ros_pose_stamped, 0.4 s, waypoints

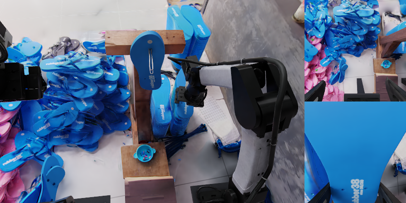R 383 -180 219, 10 0 -99, -21 -98 -2, 70. L 271 285 579, 45 0 -89, 1 -100 1, 92. Camera 23 41 951, 46 -9 -88, -10 -99 5
right_pose: {position: {x: 0.3826, y: -0.1798, z: 0.2191}, orientation: {x: -0.993, y: 0.108, z: -0.051, w: 0.004}}
right_gripper: {position: 0.0696}
left_pose: {position: {x: 0.2707, y: 0.2851, z: 0.5795}, orientation: {x: 0.973, y: 0.008, z: 0.232, w: 0.002}}
left_gripper: {position: 0.0916}

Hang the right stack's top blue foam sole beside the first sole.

right_pose: {position: {x: 0.3484, y: -0.1546, z: 0.2880}, orientation: {x: -0.950, y: 0.107, z: -0.291, w: -0.027}}
right_gripper: {position: 0.0294}
left_pose: {position: {x: 0.2707, y: 0.2851, z: 0.5795}, orientation: {x: 0.973, y: 0.008, z: 0.232, w: 0.001}}
left_gripper: {position: 0.0918}
